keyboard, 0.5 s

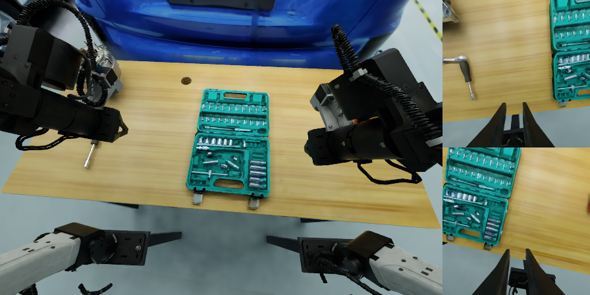R 203 362 165, -5 94 34, 99 0 15, 25. L -255 365 218, 7 94 34, 98 0 -21, 25. Camera 548, -1 91 42, 100 1 0

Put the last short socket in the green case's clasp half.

esc
